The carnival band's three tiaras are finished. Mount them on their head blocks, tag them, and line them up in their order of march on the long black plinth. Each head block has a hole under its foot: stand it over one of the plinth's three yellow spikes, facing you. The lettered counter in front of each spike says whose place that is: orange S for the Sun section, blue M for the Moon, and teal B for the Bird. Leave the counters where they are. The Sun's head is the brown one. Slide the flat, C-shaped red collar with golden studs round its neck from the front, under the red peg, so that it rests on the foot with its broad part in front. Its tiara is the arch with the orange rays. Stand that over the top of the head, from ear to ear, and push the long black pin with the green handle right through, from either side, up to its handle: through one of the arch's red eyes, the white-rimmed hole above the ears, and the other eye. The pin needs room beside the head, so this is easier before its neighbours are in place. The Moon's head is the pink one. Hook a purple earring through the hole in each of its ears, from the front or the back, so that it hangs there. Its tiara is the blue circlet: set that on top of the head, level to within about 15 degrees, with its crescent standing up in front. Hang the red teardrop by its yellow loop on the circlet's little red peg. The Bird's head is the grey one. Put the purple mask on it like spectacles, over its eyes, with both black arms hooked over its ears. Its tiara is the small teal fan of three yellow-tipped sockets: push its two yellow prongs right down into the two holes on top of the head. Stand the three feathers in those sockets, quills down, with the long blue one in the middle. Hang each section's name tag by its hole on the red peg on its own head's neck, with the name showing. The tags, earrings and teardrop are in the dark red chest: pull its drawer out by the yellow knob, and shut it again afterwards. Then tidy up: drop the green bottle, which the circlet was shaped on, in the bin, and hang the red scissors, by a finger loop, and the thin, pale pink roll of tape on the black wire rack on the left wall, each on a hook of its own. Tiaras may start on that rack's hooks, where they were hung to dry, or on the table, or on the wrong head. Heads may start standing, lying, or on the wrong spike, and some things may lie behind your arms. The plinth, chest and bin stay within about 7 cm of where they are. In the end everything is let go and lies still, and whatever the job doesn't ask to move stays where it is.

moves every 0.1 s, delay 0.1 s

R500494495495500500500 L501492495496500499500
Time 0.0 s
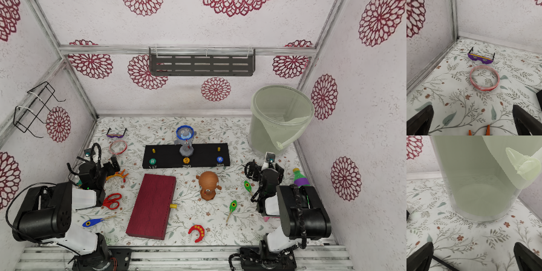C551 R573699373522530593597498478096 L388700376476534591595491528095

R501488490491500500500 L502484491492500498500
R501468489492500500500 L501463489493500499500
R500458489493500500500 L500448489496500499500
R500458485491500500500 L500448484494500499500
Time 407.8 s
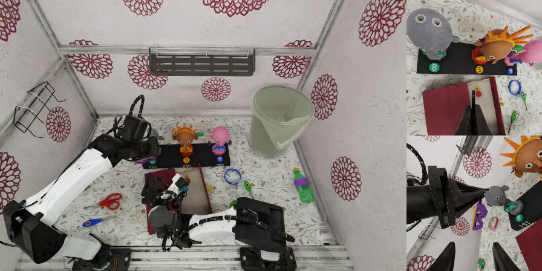C551 R459663336466499594544588517045 L457663363529578556592462506003

R500503502 L520473493510496492498
R500503501 L522472494511497492498
L516472499510496492498
L513474502510496493498
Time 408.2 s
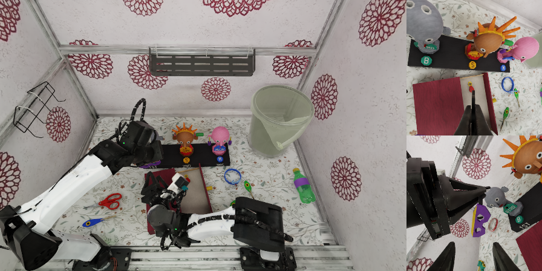C551 R459663336467499595544588516045 L463661357531576557591459506003

L511476504510497493498
L511477503510498493498
L511476504509499493498
L511475505509499494498
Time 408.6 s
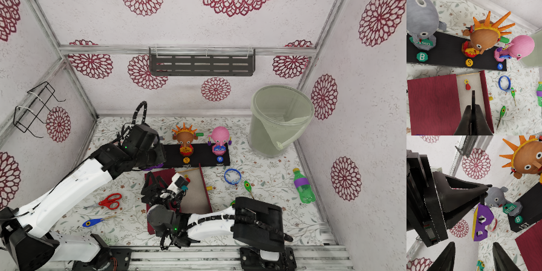C551 R459663336468499595545588516045 L465661354531575558590458506003

L511475505509500494498
L511475504510500494498
L510475506510499494498
L508476507509499494498
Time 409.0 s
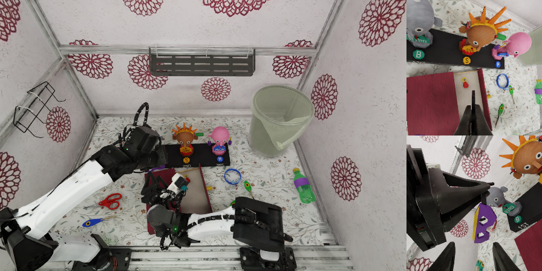C551 R459663336468499595545588516045 L467661352533575558590457505003

L506476510509498494498
L505477510509498494498
L505477510509499494498
L505477510509499494498
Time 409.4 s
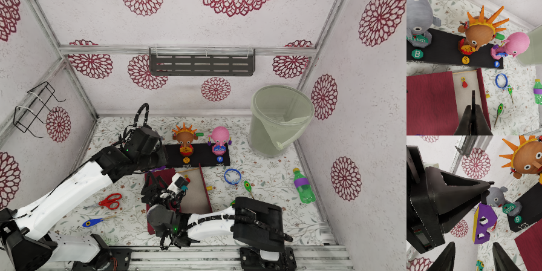C551 R459663336468499595545588516045 L467660352533574559590456505003

L505479509508499495498
L504484507506499497498
L503489505504500498498
L502491503
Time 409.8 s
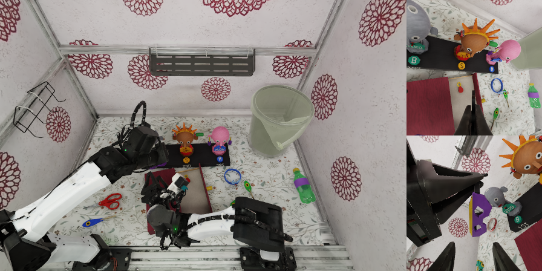C551 R459663336468499595545588516045 L468657354535569563588453503003

L502494502
L501496501
hold
hold
